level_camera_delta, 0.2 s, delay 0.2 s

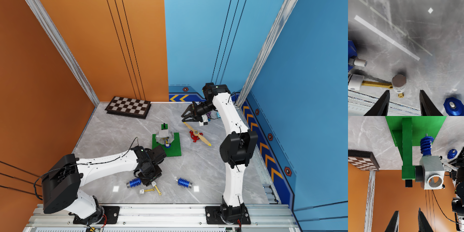R 47 556 451, -80 59 -6, 6 -2 -100, 27. L -110 756 197, 14 98 -15, 80 -2 60, 43. Camera 796, -1 77 64, 100 1 0

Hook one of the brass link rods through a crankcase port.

R500500500500500500499 L496519495498500504501
